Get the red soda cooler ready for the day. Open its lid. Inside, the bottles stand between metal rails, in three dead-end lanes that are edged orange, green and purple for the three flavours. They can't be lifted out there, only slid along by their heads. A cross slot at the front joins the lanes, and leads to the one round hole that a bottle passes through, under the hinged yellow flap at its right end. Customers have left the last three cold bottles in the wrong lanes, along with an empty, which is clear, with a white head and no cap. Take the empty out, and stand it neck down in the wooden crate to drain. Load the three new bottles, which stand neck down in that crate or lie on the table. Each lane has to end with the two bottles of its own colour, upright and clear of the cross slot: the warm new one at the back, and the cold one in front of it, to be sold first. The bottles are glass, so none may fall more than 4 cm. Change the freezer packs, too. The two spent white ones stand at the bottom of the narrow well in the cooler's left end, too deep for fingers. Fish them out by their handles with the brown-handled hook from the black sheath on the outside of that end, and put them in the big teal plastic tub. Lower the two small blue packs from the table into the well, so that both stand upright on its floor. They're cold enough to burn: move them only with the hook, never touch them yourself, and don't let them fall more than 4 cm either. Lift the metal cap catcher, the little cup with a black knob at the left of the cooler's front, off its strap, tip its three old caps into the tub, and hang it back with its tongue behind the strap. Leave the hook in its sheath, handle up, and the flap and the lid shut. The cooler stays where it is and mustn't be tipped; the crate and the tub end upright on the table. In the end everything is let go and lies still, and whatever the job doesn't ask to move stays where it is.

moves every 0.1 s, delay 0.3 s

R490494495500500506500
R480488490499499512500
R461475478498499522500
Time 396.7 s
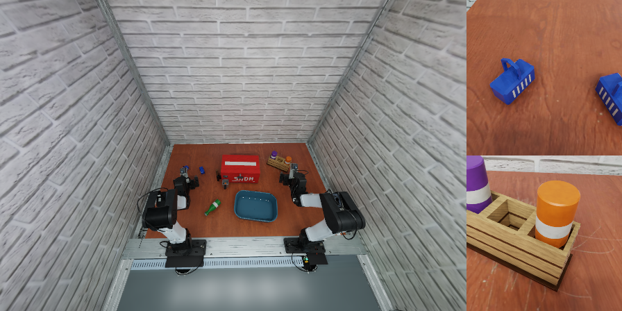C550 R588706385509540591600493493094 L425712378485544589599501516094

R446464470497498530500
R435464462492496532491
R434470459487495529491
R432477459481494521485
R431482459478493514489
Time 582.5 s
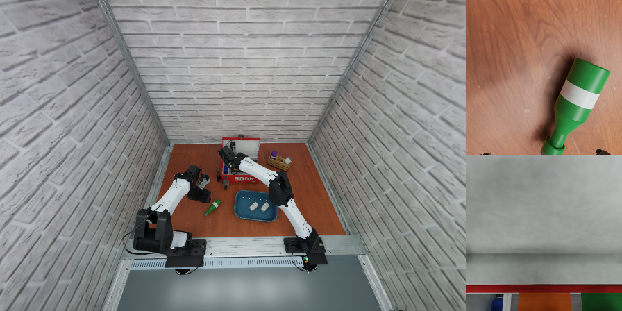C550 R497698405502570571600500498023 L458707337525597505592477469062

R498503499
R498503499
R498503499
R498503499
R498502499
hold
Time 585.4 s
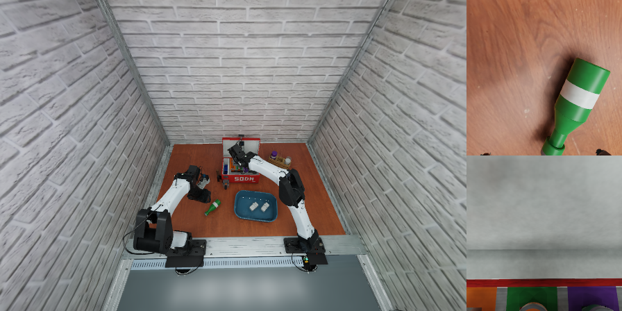C550 R511697404503572569600498497040 L458707337525597505592477469062

R496509502
R497510501
R498511501
R498511500
R498510500
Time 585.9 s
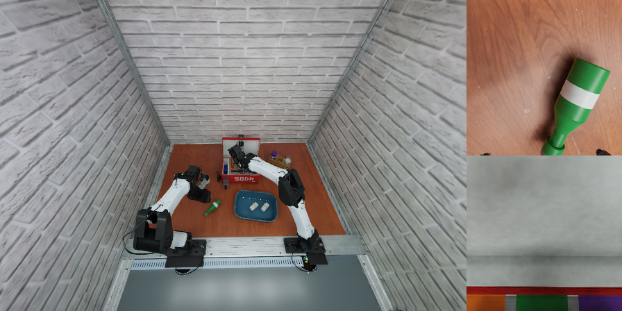C550 R509697406501570571600501498040 L458707337525597505592477469062

R499507500
R499503500
hold
hold
R500500500500500500460
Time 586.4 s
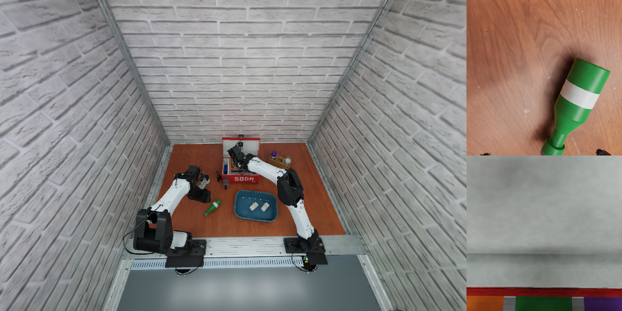C550 R509700406501571570600500498040 L458707337525597505592477469062

R500500500500500500460
R500500500500500500478
R500500500500500500478
R500500500500500500478
hold
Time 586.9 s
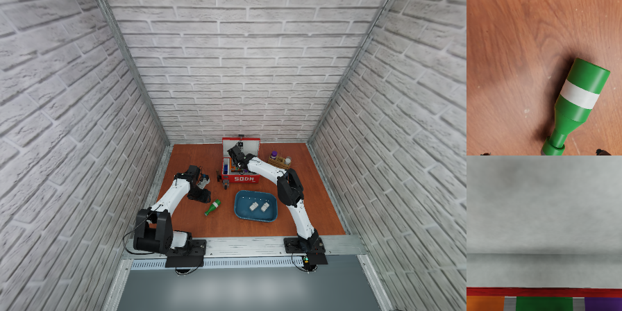C550 R509700406501571570600500499023 L458707337525597505592477469062

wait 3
R499496496
R497493491
R497493477
R496494463
R497494450
R497494444
R499494452
R499494461
R500494474
R500494483
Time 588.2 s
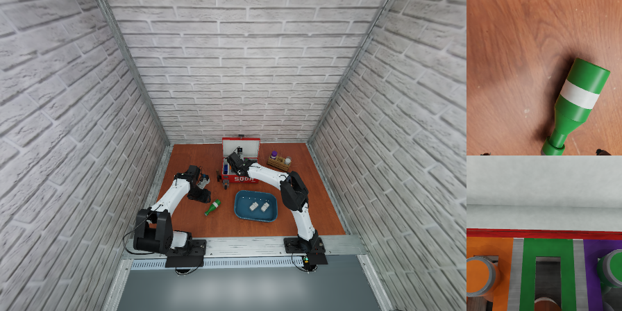C550 R508700394502570571600498499023 L458707337525597505592477469062

R500493488
R500493489
R500493489
R500493489
R500494490
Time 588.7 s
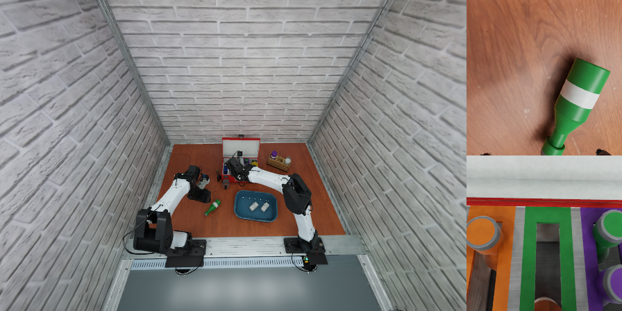C550 R508700388502570572600498498023 L458707337525597505592477469062

R501493494
R502493499
R502493502
R502493502
R502493502
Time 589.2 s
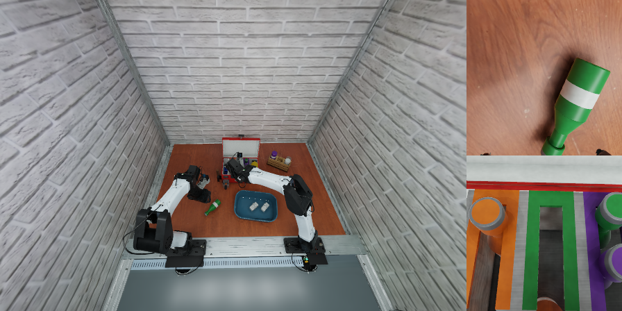C550 R507700385501572570600499499023 L458707337525597505592477469062

R502494502
R501495502
R500497502
R499499502
R499499502
R500499502
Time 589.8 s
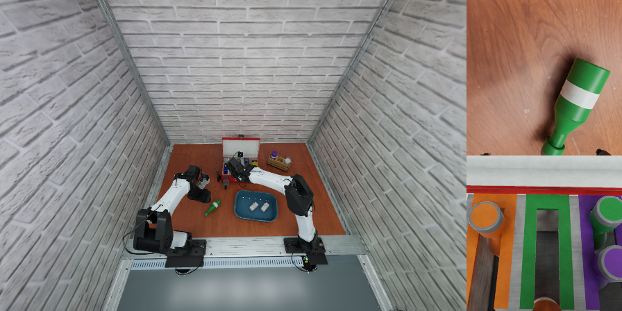C550 R508698385501572570600500499023 L458707337525597505592477469062

R499499502
R499499502
R499499502
R499499502
R499499502
R500499502
R499499502
R494498504
R488496505
R478496506
R470502504
R467509502
R464507502501500504490
R476505502501501503490
R487505502
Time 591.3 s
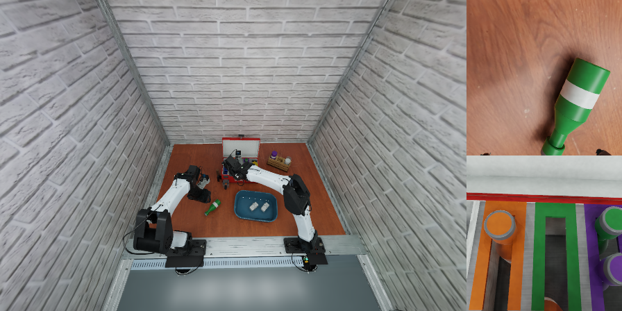C550 R504696385503572569600497499023 L458707337525597505592477469062

R494508501
R496511500
R496511500
R496511500
R497511500
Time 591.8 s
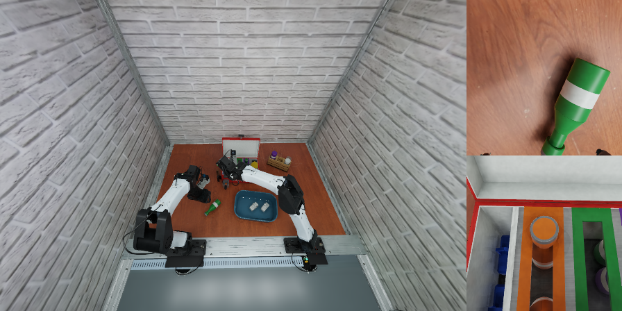C550 R498695386500571571600500500023 L458707337525597505592477469062

R498509500
R500505500
hold
R501498501
R501498501
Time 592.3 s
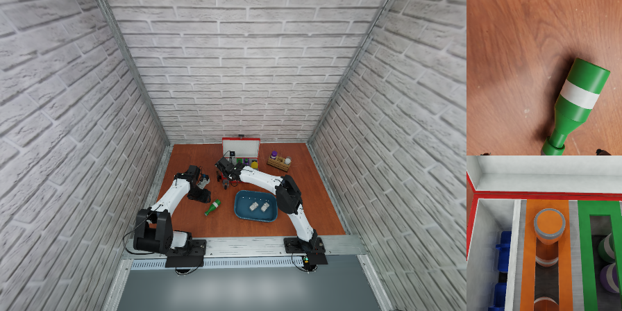C550 R496698386501572570600499499023 L458707337525597505592477469062

R500498501
hold
hold
hold
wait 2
R503500507
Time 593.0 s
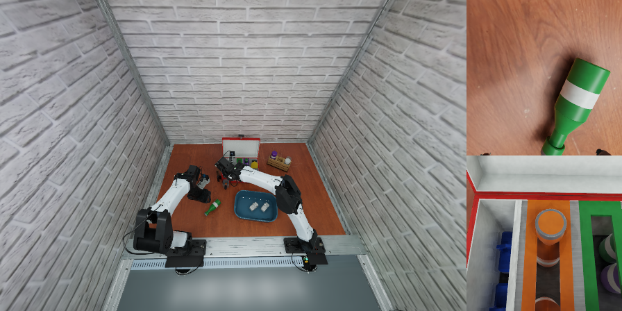C550 R496697386501571570600500499023 L458707337525597505592477469062

R504500514
R504500525
R502501533
R501507526
R499513514
R499513504498497499490
R500511502
R499510502
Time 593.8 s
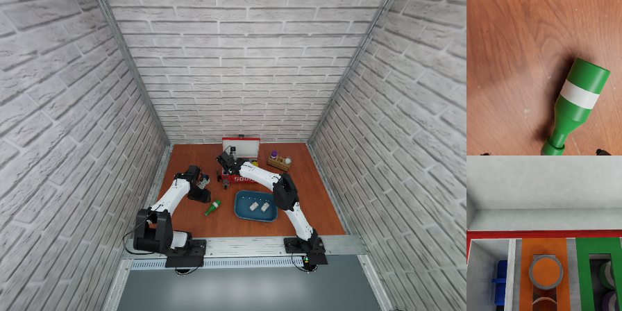C550 R497697395502570571600501497023 L458707337525597505592477469062

R499510501
R499509501
R500510502
R499509501
R499508500
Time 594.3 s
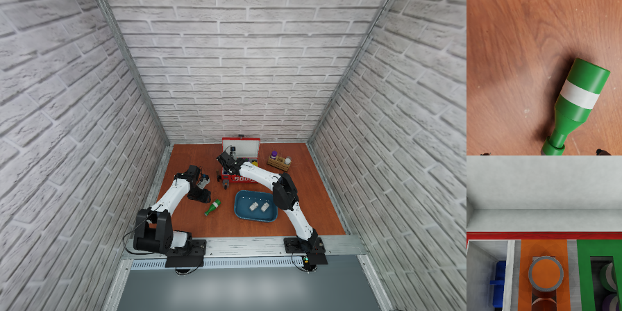C550 R497697395502571571600500497023 L458707337525597505592477469062

R499506499
R500502499
hold
hold
R500500499500500500530
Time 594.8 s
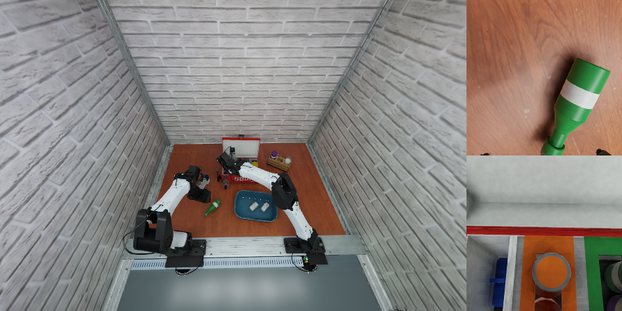C550 R496700395501571570600500499023 L458707337525597505592477469062

R500500499500500500530
R500500499500500500525
hold
R502500499
R502500499
R501489495 L505499498502505501500
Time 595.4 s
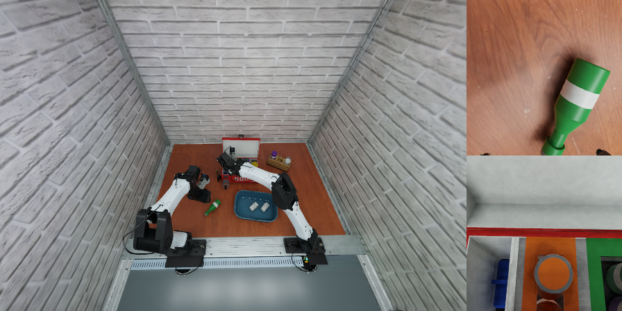C550 R496700395500571570600500499051 L458707337525597505592477469062

R499477492 L509497495505509503500
R500467485499495500500 L517494491510517506500
R501457481499491501500 L522492488515524508500
R501453467498479503500 L522492488517525508500
R501451454497470504500 L518494491517523508500
R499455445498461505500 L511501496513516507500
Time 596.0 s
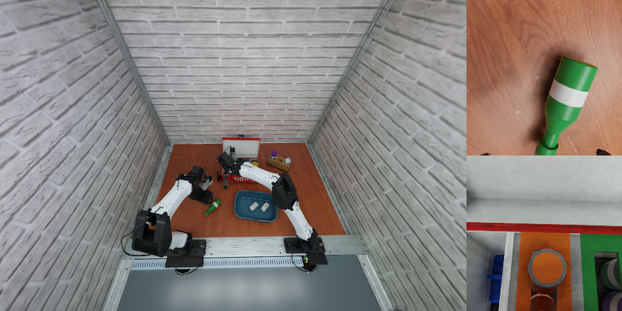C550 R497699394501573569600498500051 L462706335523597506589481459062

R492456444501456507500 L507505500511512506500
R489462442505453508500 L503510505508507505500
R488465441508452509500 L502512507506504503500
R487465442513452511500 L501509507505502502500
R487463443516453513500 L501506506504502501500
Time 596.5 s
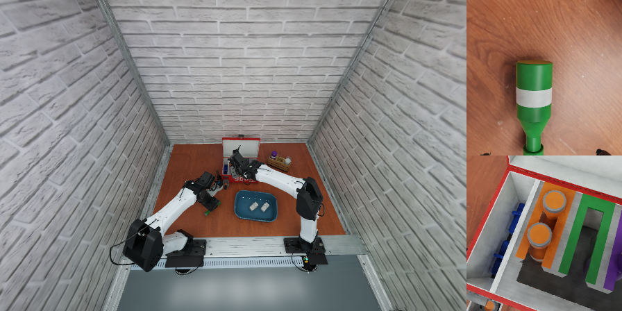C550 R503687376477577560593501536051 L470705331518597515576495436062

R486463449518458514500 L501504504503502501500
R486463455519462514500 L500503503
R485468467516470512500 L500503502
R487473475513477510500 L500504501
R488477484509484508500 L500503501
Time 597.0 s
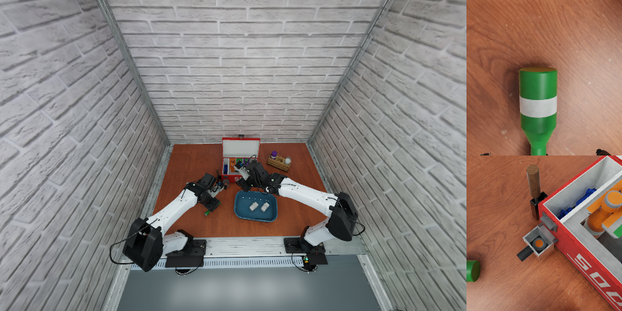C550 R506681355443568546564502577051 L470707332517597518575499434062

R490481489507490506500
R492483493505494506500
R493484495504496505500
R494485494503496505500
R494485495503496505500
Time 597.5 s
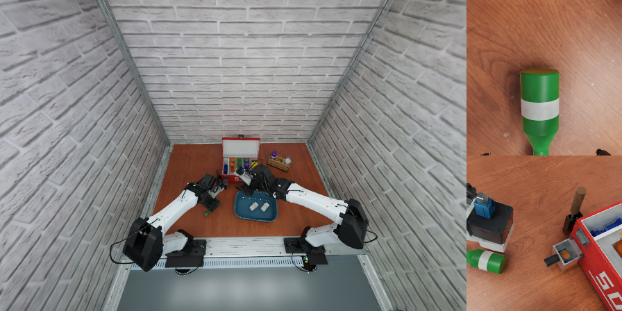C550 R504677348430560538546497589051 L470708333517597519574500433062

R495486495502497504500
R497490497502498503500
R498496499
R499498500
hold
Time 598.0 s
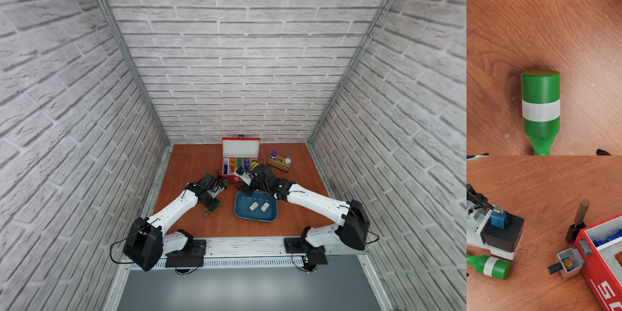C550 R503674347427557538544497590051 L470708333517597519574501433062

hold
hold
L501508502
L502516505
L504524508
L506526511
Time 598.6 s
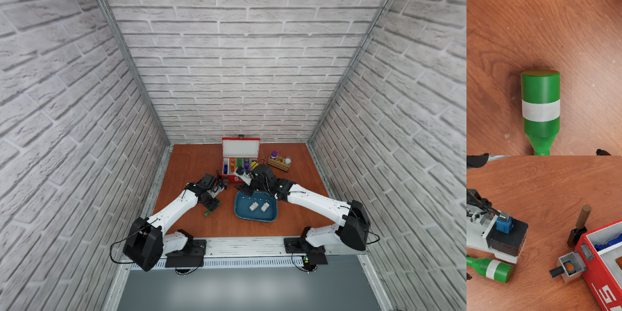C550 R502673347426556537543497590051 L470708333517597519574501433062

L508525514503499498500
L509524515504499498500
L509520514504499497500
L509516513504499497500
L508508511504499497500
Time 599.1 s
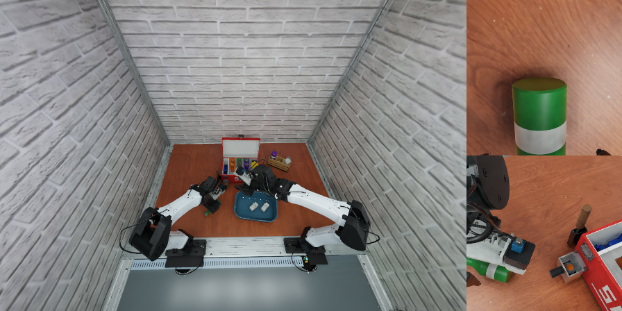C550 R502673347426556537543497590051 L470719333515598516574499433062

L506502509503499498500
L505499507503499498500
L503498505
L502498503
L501499502
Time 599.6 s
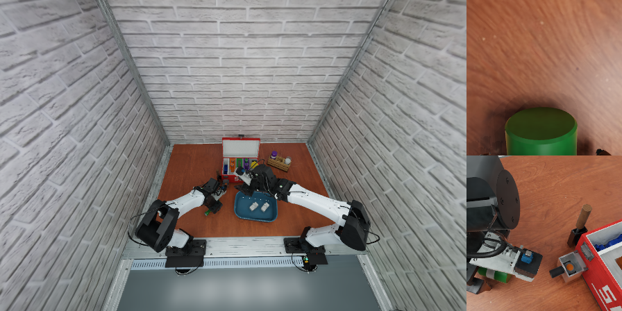C550 R502673347426556537543497590051 L472724336516597518574500432062

L501499502
hold
hold
L500500500500500500460
L500499500500500500460
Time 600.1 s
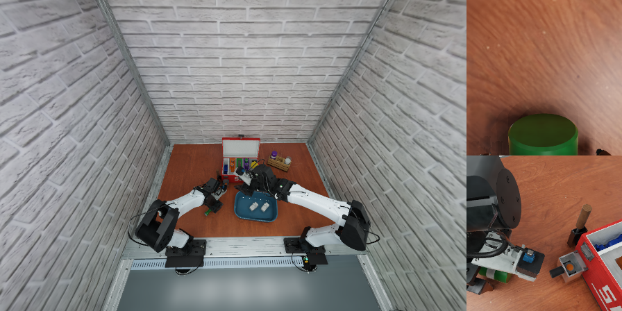C550 R502673347426556537543497590051 L473724337517597519574500433062

L500500500500500500460
L500500500500500500466
L500500500500500500466
L500500500500500500466
hold
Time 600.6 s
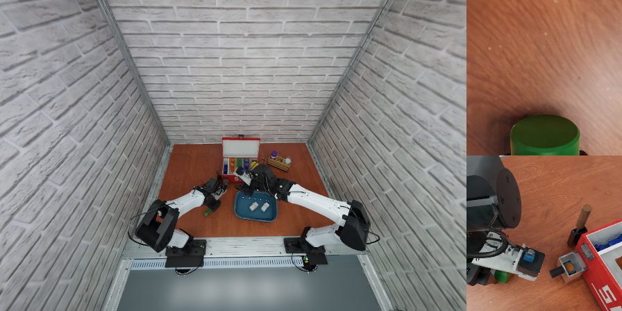C550 R502673347426556537543497590051 L473724337517597519575500433036

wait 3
L500489500
L500478500
L500473501497495498490
L502469504496491495490
L504473505490482490490
L506479501485475487490
L507482500479469485490
L510486498476467484490
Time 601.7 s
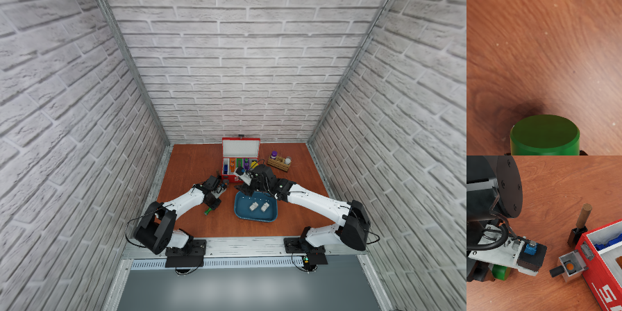C550 R503673347426556537543497590051 L473719337517597517577498437036

L511487498473466484490
L512486497472465483490
L514484498470466484490
L514484498469466484490
L515483499468467485490
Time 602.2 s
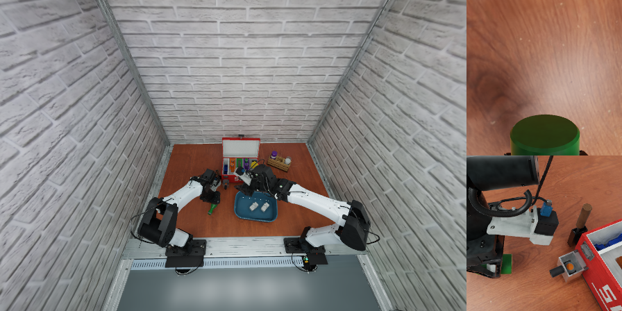C550 R503673347426556537543497590051 L474715338528596503593474473036

L515483498466467486490
R498503492503501501500 L515482498465468487490
R495506483506502502500 L515482497463469487490
R492512467511504505500 L515481497462469488490
R491515459515507508500 L514481497461470489490
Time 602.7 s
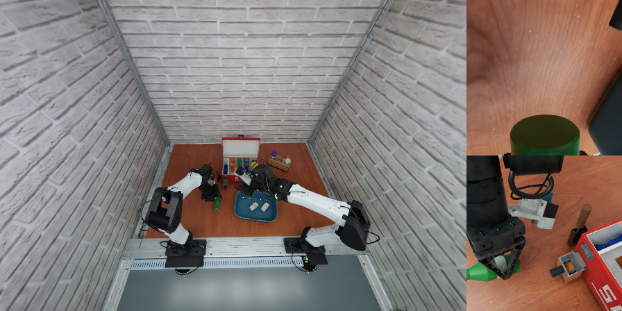C550 R502673347426556538543496590051 L478712340545589487588459524036

R490511463516510511500 L514481497463473490490
R491504474516512514500 L513480497465476490490
R491495493513514515500 L510482496471481492490
R492492504510514514500 L508483496477485493490
R491492514507512512500 L506485496484490494490
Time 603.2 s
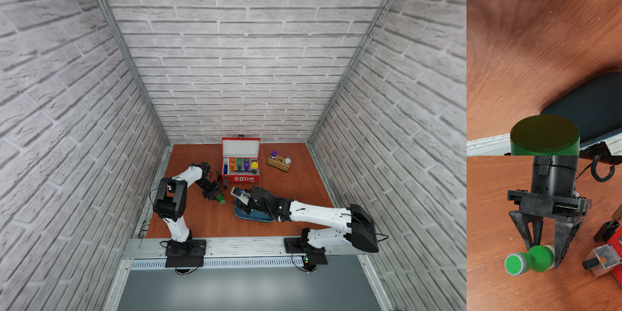C550 R499683328424550542541486590051 L481710342561575473568469566036

R491499517504509508500 L505486496488493495490
R495504514502506504500 L504488497491495496490
R498503509501504503500 L503489498493497496490
R500500507500503503500 L502490498494497496490
R501500506500503502500 L502490498494497496490
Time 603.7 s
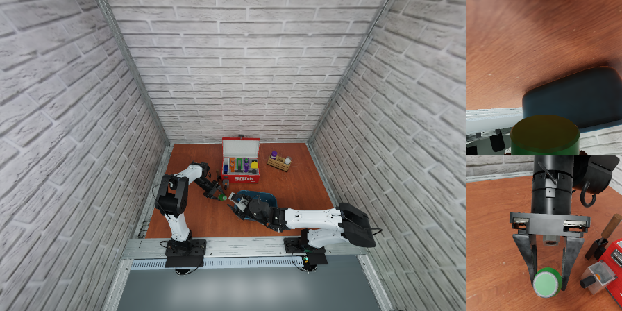C550 R495682327424536554551482584051 L483708341567567469557479579036

R501502505500503502500 L502492498495498497490
R501502505 L501494498496499498490
R501503504 L501497498
R502504503 L500499498
R502505501
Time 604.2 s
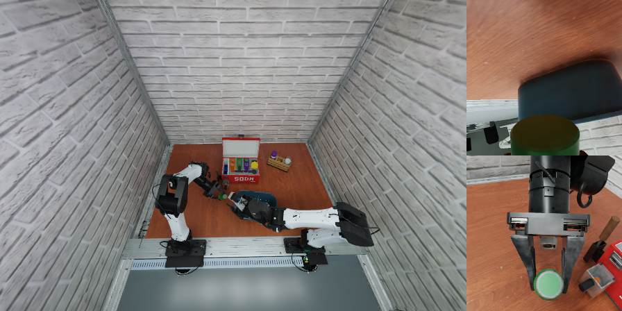C550 R494682328424535555553482583051 L484706341570564468555481582036

R502504500
R501503500
hold
hold
R495504505
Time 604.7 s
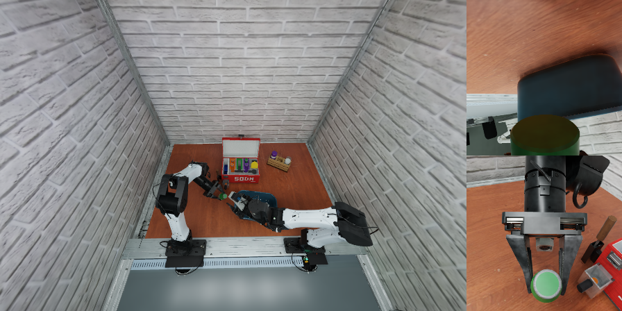C550 R494682329425534557554483582051 L484705341571563467554482582036

R489508511
R483510515
R477504516
R474493514502497504500
R473486512502497506500
R480484507503497505500
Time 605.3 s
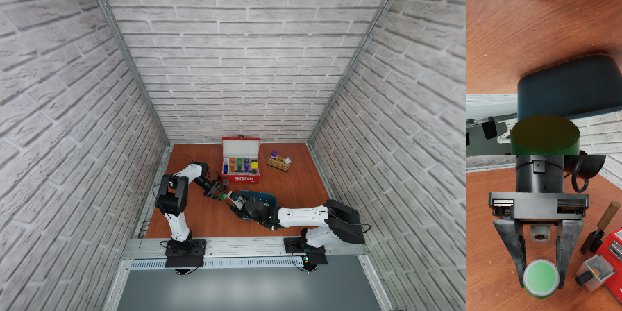C550 R493689332428538558555482581051 L484705341571563467554482582036

R486485503502496504500
R490485500502497503500
R491486500502497503500
R491486500502497503500
R492487500502497502500
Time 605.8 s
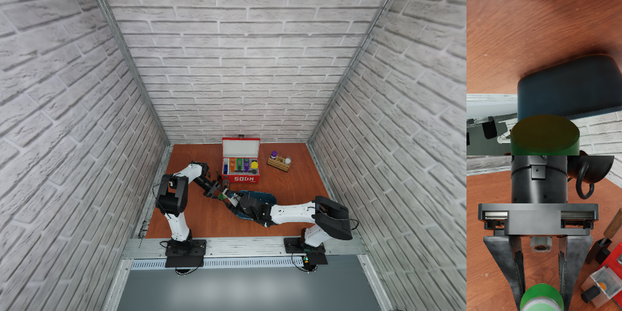C550 R488690336427537557555483581051 L484705341571563467554482582036

R493489500502498502500
R496494499
R499498499
hold
R500501500500500500460
